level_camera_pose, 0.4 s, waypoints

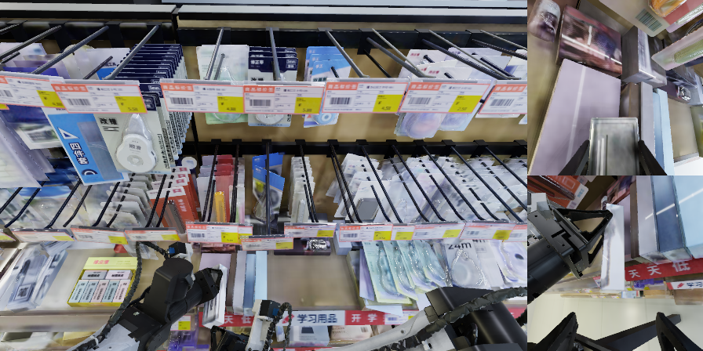R -62 644 195, -50 52 69, 73 69 2, 73. L -118 670 336, 37 60 71, 81 -58 7, 41. Camera 749, 1 69 73, 100 -1 0
R485661299450552569573569502073 L470668334537560571581442507041

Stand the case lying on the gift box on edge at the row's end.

R483660301452548573572570501073 L472664335546550573572431502030
